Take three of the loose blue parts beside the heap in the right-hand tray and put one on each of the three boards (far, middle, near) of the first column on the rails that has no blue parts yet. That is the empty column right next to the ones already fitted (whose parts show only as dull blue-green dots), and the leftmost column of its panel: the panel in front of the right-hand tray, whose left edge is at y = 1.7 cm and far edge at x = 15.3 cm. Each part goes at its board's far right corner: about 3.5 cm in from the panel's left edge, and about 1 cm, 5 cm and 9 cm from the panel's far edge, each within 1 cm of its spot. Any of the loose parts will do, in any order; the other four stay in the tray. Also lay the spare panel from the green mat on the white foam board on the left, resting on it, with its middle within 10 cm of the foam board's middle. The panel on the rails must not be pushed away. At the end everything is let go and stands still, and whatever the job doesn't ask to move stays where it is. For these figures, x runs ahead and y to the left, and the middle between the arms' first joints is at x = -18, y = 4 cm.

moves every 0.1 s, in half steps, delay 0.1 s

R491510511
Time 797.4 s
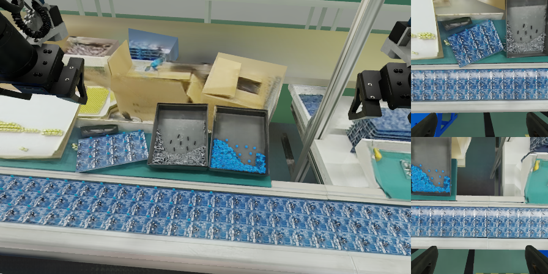C541 R575562332503588547600498497094 L438561339502590544600502491094

R481522521497500500500
R468538539496500501495
R462546553494502503495
R462550561494504503492
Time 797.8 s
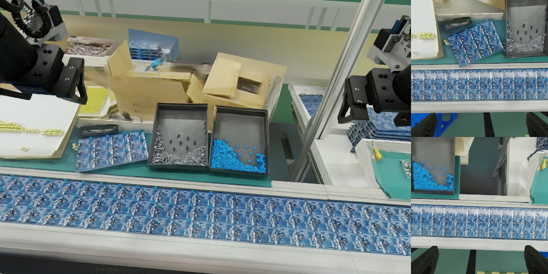C541 R570567335501590544600499500090 L438561339502590544600502491094

R462552564496506501492
R460552566497506500492
R460550566497508500492
R475534549500508500492
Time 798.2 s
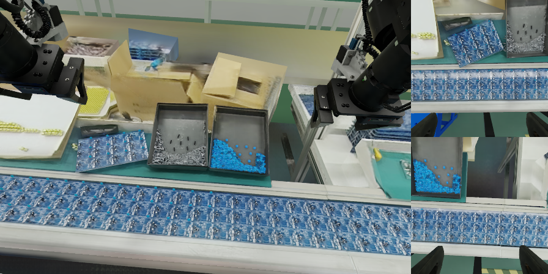C541 R563577343500592539600500500078 L438561339502590544600502491094

R475536549500508500492
R471538550500506500492
R459550561497504500492
R468542547496504501492
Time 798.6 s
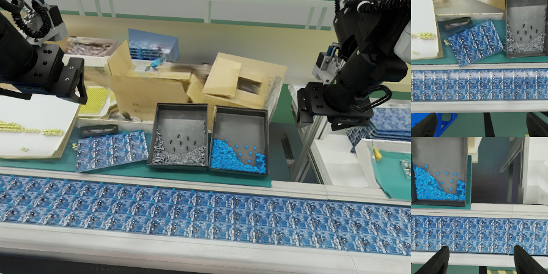C541 R558583350500593537600501499067 L438561339502590544600502491094

R468542547496504501492
R466540549497506500492
R456548558497504500492
R466534549500504500492
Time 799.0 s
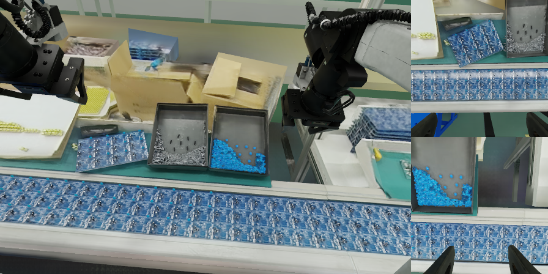C541 R551594357499595530600502499054 L438561339502590544600502491094

R468528553501504501492
R466522560504504502492
R456532570501502501492
R463526554501502501492
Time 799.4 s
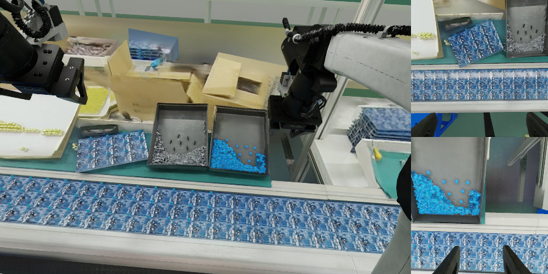C541 R547599363498596529600503498043 L438561339502590544600502491094

R463528551500502500492
R461528554500504500492
R453536567500504500492
R463530549499502501492
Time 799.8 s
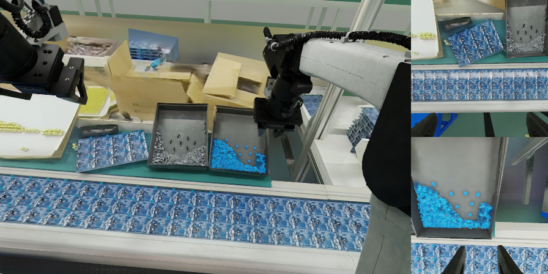C541 R541606370498596526600503498032 L438561339502590544600502491094

R471536542499502501492
R477532536500502500492
R474534542501502501492
R474532536501502501495
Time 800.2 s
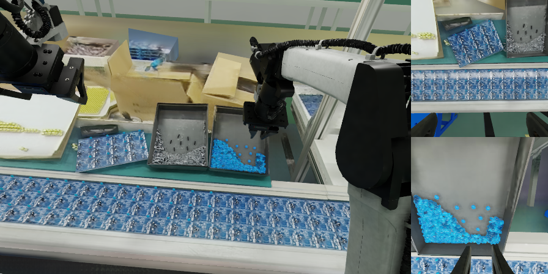C541 R538614375498597523600503497019 L438561339502590544600502491094

R478530529
R485524525
R487520524
R488522520
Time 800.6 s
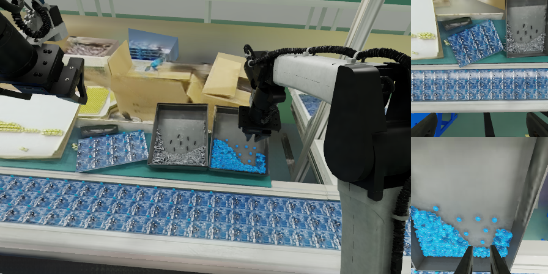C541 R537617378497597524600504496018 L438561339502590544600502491094

R488526514
R490526510
R490530507
R491532505
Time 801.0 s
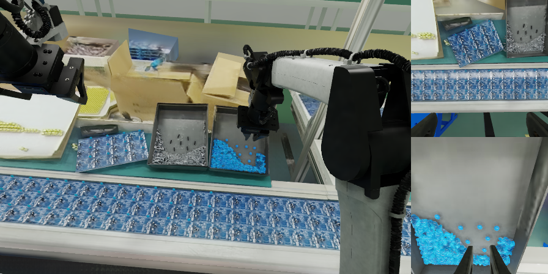C541 R536618380497596527600504496018 L438561339502590544600502491094

R493534501
R493530498
R493526496
R493522496
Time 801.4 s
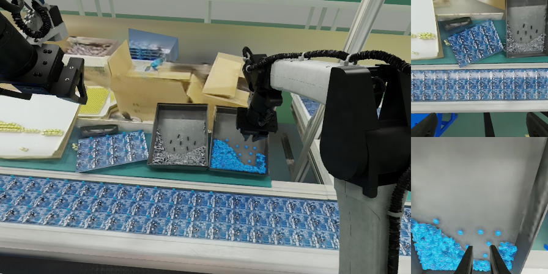C541 R536619380497596527600504496018 L438561339502590544600502491094

R493522496
R493522496
R493522496
R493518496
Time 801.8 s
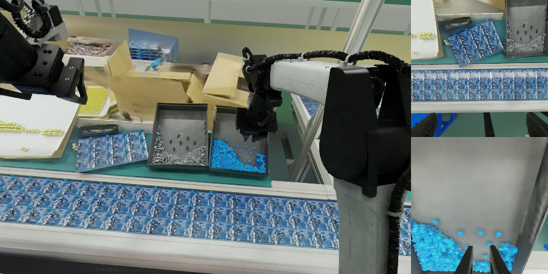C541 R536621380497597526600504496018 L438561339502590544600502491094

R494512497
R499504499
hold
hold
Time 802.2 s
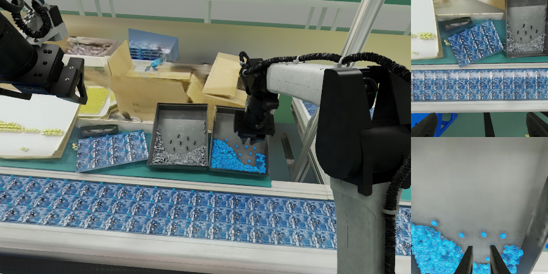C541 R535622380497597525600504496018 L438561339502590544600502491094

hold
R503508503
R506516506
R504518507
R507520507
R505518509
R505518509
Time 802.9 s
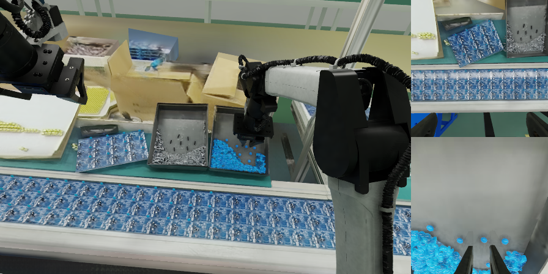C541 R535625380497597524600504496018 L438561339502590544600502491094

R507514507
R507512507
R507510507
R507506507
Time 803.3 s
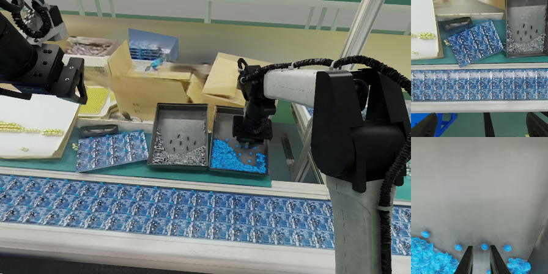C541 R535627381497597524600504496018 L438561339502590544600502491094

R507504504
R507502504
R508502503
R508502503
R508502503
R506502503
R503502503
R503502503
R503502503
R503502503
R503502503
R503502503
R503502503
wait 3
R501502501501500499495
R501502501501500499495
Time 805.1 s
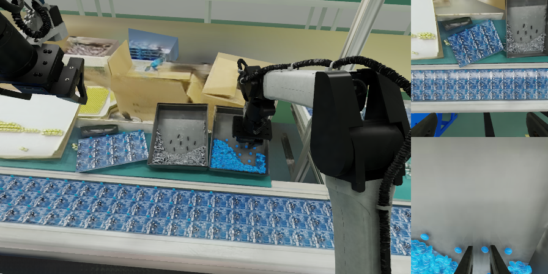C541 R535627381497597524600504496016 L438561339502590544600502491094

R501502501501500499493
R499502501501500501494
R497502500501500501495
R496502498501500501495
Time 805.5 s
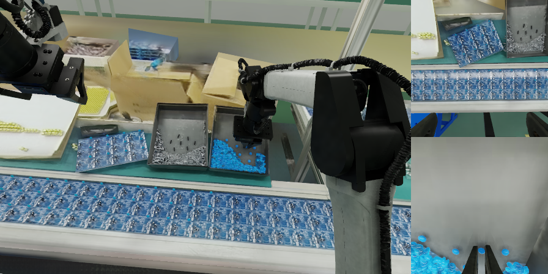C541 R536627382498597525600503496007 L438561339502590544600502491094

R497502497500500500495
R497504497499500501495
R497502497499500501495
R497502497500500500495
R497492497501500501506
R496484498504500502500
R492456486
R488430473
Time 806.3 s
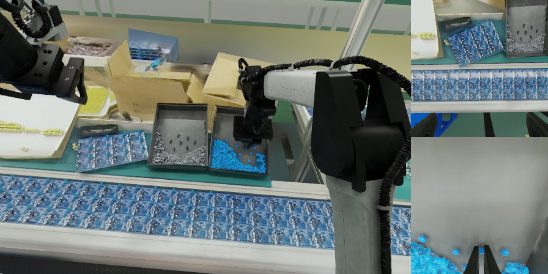C541 R536627382498597526600503496006 L438561339502590544600502491094

R477430447501500501500
R468430420
R457430403
R458430427506500503500
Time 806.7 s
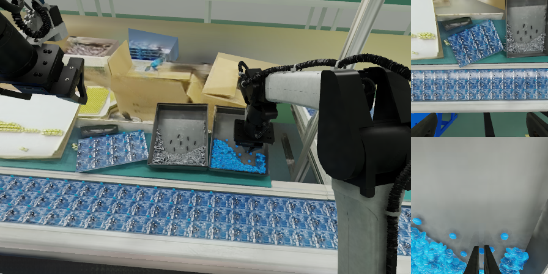C541 R534627372499598522600502497006 L438561339502590544600502491094

R456438437508502506500
R459450434508504506500
R458460416506504503500
R460454438508504503500
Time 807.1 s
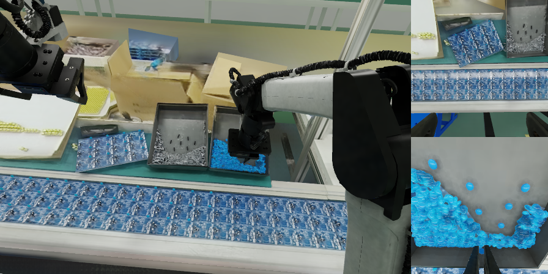C541 R529627361499598520600502498006 L438561339502590544600502491094

R460462447511504506500
R463480444510506504500
R466488438507506504500
R463490450510504504500
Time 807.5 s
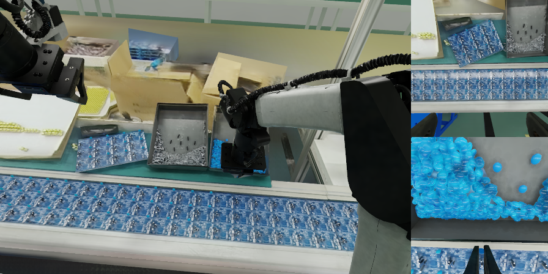C541 R525630351499598519600501498006 L438561339502590544600502491094

R468486467513504507500
R474482478514506506500
R478480488513506507500
R480478497513504507500
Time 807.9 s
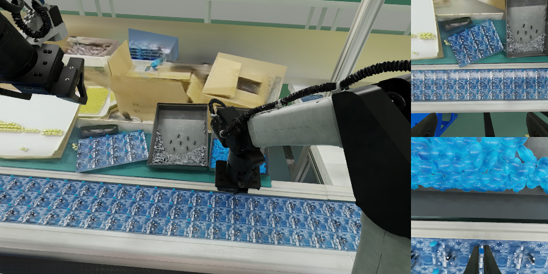C541 R523636345499598519600501498006 L438561339502590544600502491094

R483476500511504506500
R486474500510502504500
R486474500510502504500
R486478497508502503500
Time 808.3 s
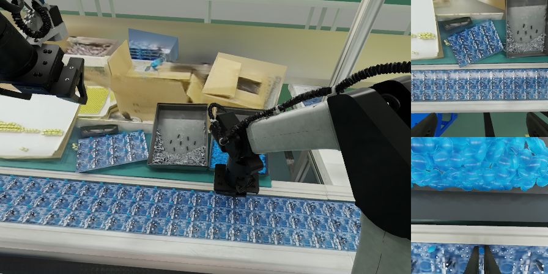C541 R522637346498598522600503497006 L438561339502590544600502491094

R487480495506502503500
R487482495506502503500
R487486495
R487488495
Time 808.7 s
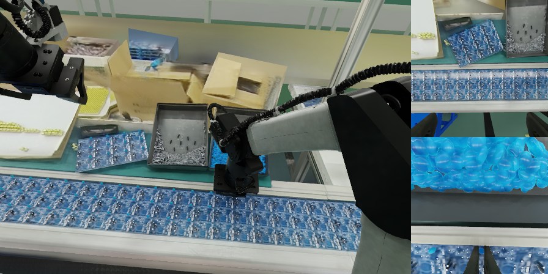C541 R522637346498597523600503497006 L438561339502590544600502491094

R486490494
R487492495
R487494495
R487494495
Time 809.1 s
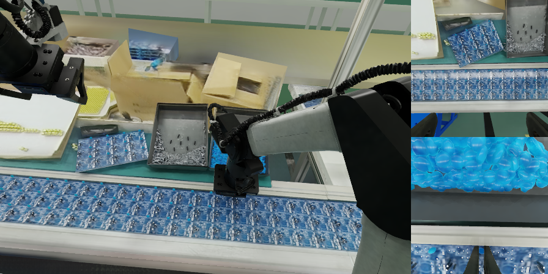C541 R522637346498597523600503497006 L438561339502590544600502491094

R487492495
R487492495
R487492495
R487492495
R486494494
R486492494
R487492495
R487492495
R487492495
R486492494
R487492495
R487492495
R489492497
R490492498
R490492498
R490492498
R490492498
R490492498
R490492498
R490492498
R490492498
R490492498
R490492498
R490492498
R490492498
R490492498
R490492498
R490492498503502503514
R489492497503500503512
R493492498501502501507
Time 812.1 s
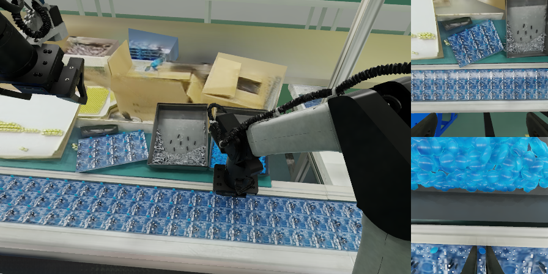C541 R521637346497597524600504498017 L438561339502590544600502491094

R499494496
R499494496
R499494496
R499482496504502502500
R497470497507502504500
R501440504507502504500
R504410510506502503500
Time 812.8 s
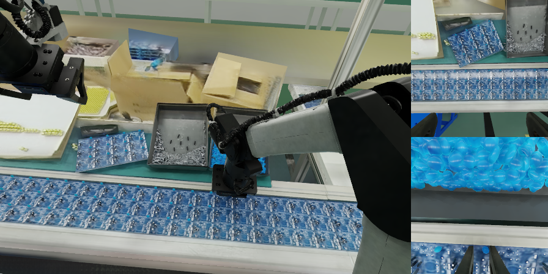C541 R521637346496597525600504498017 L438561339502590544600502491094

R527388543504502502500
R545366576504502502500
R555390581
R551438551496496498500
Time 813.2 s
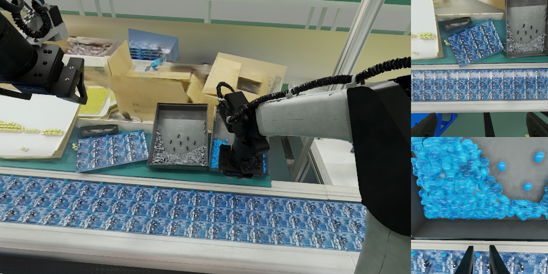C541 R527622361496594533600506493017 L438561339502590544600502491094

R535490514485492495500
R520506495480490497500
R508496500486492500500
R505482509493494504500
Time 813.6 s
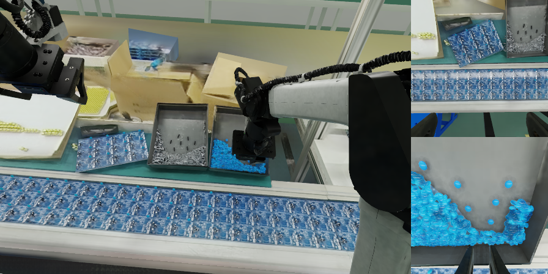C541 R534626364500596527600502494017 L438561339502590544600502491094

R504478510496496504500
R500482506496496504500
R498484504496496504500
R496482504496496504500
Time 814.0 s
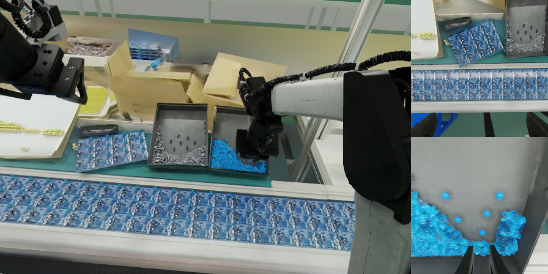C541 R537627367500596526600501495017 L438561339502590544600502491094

R496478507497496506500
R494478508498496504500
R496476507498496504500
R491476503498496504500
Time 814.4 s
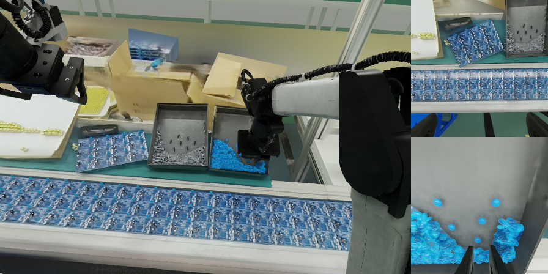C541 R538629368501597525600500495017 L438561339502590544600502491094

R490472501500498506500
R487470501500498506500
R487470501500498506500
R487470501500498506500
R487470501500498506500
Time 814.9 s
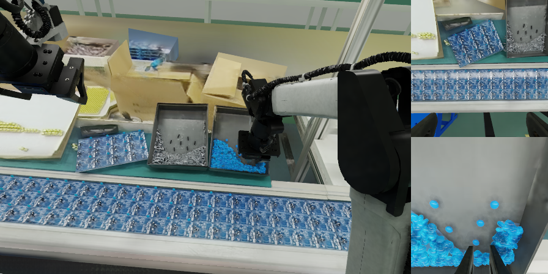C541 R538628369500597526600501496017 L438561339502590544600502491094

R489474497
R493484490
R497490489
R497492491
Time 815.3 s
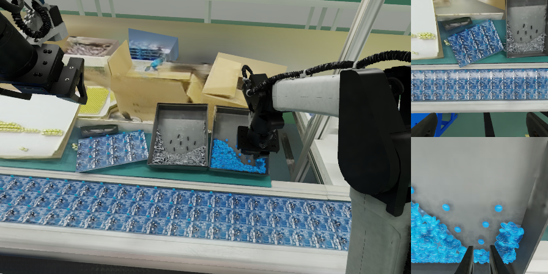C541 R537627369498597525600503496017 L438561339502590544600502491094

R497490497
R497488503
R498488504
R498488504
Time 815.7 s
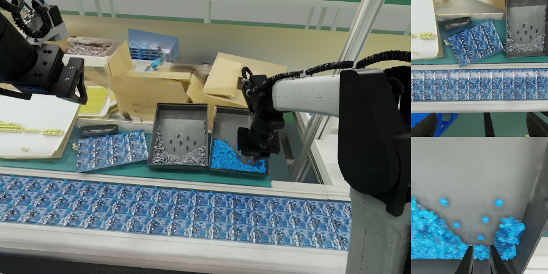C541 R537626368498597524600503496017 L438561339502590544600502491094

R498490504
R500490503
R501490504
R500492503
R500494503
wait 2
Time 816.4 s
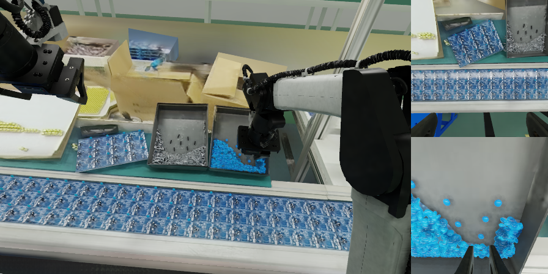C541 R537625368498597525600503496017 L438561339502590544600502491094

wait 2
R500510503
R500516506
R500518506
R498524507
R500530508
R498536510
R498536510
R498538507
R500542506
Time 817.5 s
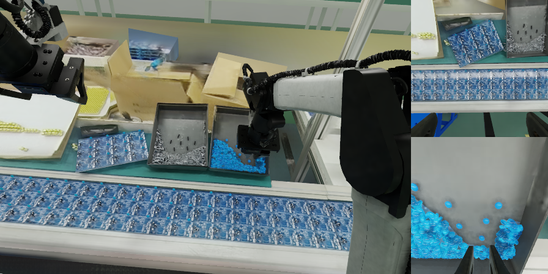C541 R537625369498596526600503496017 L438561339502590544600502491094

R498542504
R500542503
R499544501
R500544500
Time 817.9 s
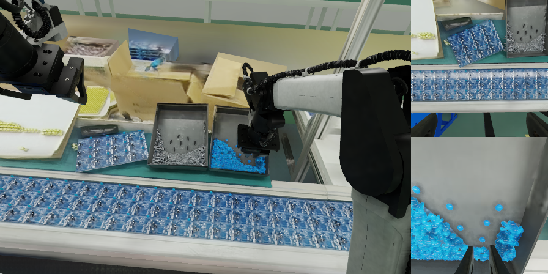C541 R536625370498596527600504496017 L438561339502590544600502491094

R500544500
R501542499
R502536493
R502522493
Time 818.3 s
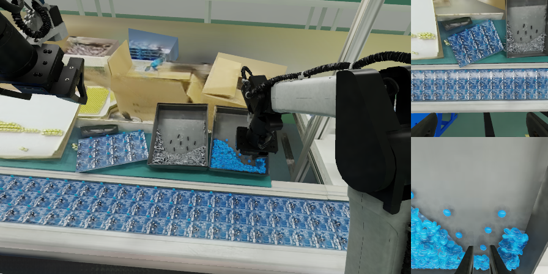C541 R536630370498597525600503496017 L438561339502590544600502491094

R500506497
hold
hold
R500500500501500501495
R500500500501500501495
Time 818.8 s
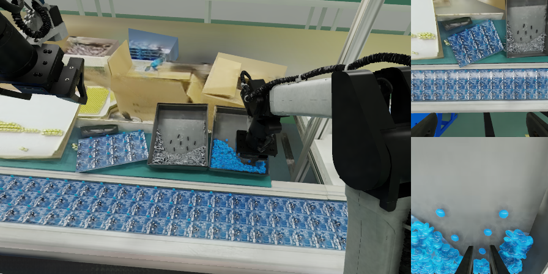C541 R536630370498597525600503496016 L438561339502590544600502491094

R500500500501500501493
R500500497500500500494
R500502497500500500495
R500502497500500500495
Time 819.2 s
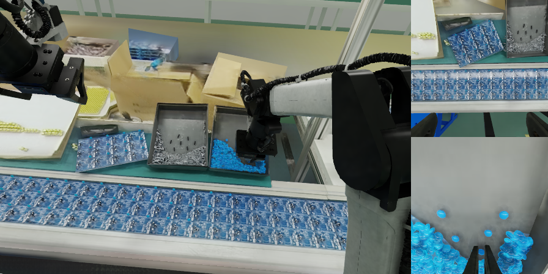C541 R536630370498597526600503496006 L438561339502590544600502491094

R500502497500500500495
R500502497500500500495
R500502497500500500495
R500492497501500501506
R500482497504500502500
R496454487
R493426479
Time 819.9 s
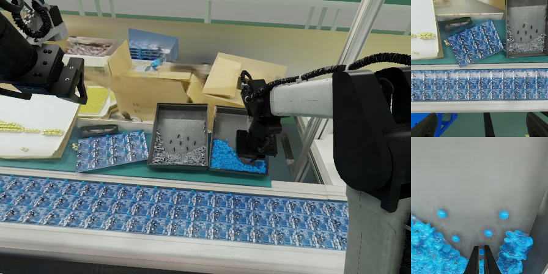C541 R536630370498596527600503496006 L438561339502590544600502491094

R483422453500500500500
R471420431
R457428411
R468448429
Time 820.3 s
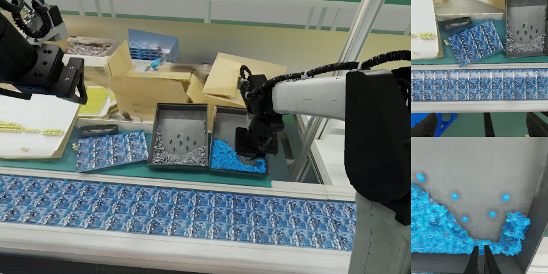C541 R531623362496596527600505499006 L438561339502590544600502491094

R476470432
R480488430499506499500
R472496419499506499500
R473480451506506500500
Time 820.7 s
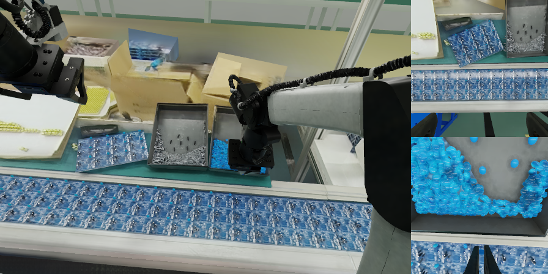C541 R528626349497598520600504499006 L438561339502590544600502491094

R471476464511506500500
R473480463514508500500
R474486456513508499500
R474492461511506500500
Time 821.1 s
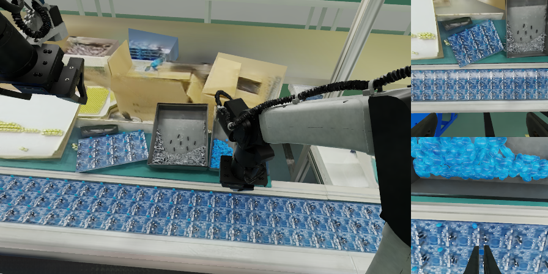C541 R523629340497598519600503499006 L438561339502590544600502491094

R481492477513508502500
R486492486513508502500
R490494496513508502500
R493490507514506500500
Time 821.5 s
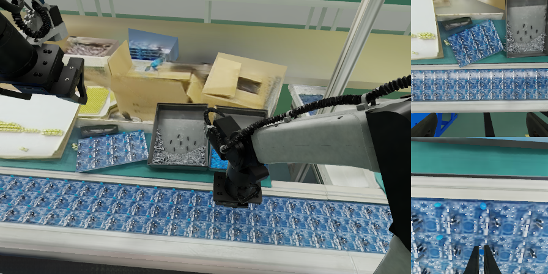C541 R521634334497598519600503498006 L438561339502590544600502491094

R495488513514506500500
R497486514514504500500
R497488511511504500500
R498490510510502499500
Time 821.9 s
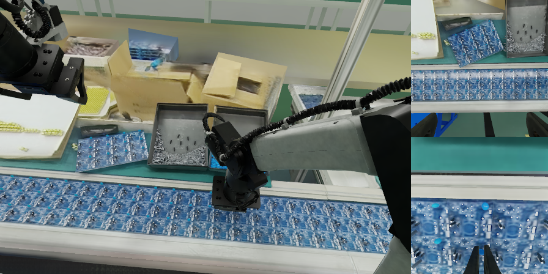C541 R521636334497598521600504497006 L438561339502590544600502491094

R497490511510502499500
R498490510509502497500
R500492508506502497500
R498492507506502497500
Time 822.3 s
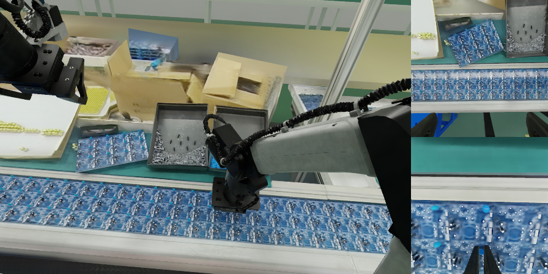C541 R520636335496597523600505497006 L438561339502590544600502491094

R500494506506502497500
R501498504504502496500
R501498504504502496500
R501496504
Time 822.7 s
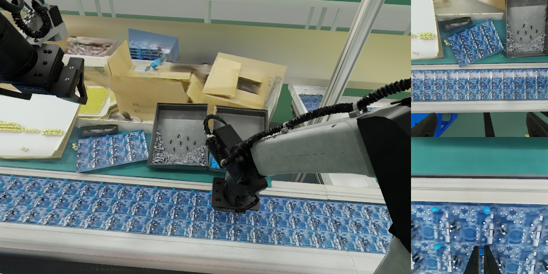C541 R520637335495597524600506497006 L438561339502590544600502491094

R501494504
R501494504
R501494504
R501494504
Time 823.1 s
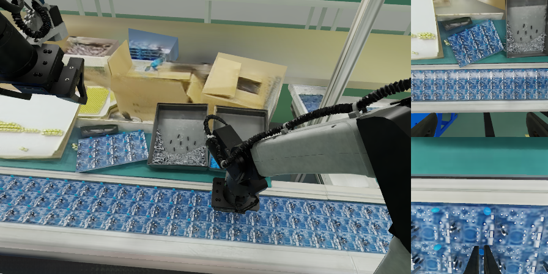C541 R520637335495597524600505497006 L438561339502590544600502491094

R500494503
R500494503
R500494503
R500494503
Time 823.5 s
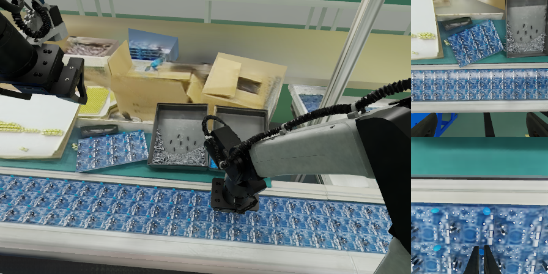C541 R520637335497597525600504496006 L438561339502590544600502491094

R500494503
R499494501
R499494501
R499496501
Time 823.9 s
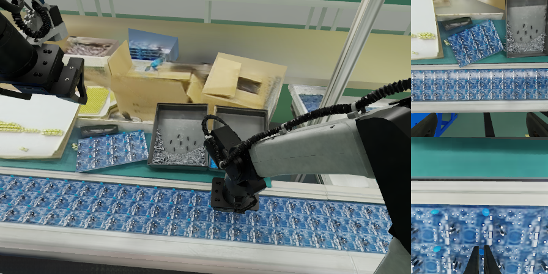C541 R520636336497596526600504496006 L438561339502590544600502491094

hold
hold
hold
R501500499499500501514
R500498500499500501512
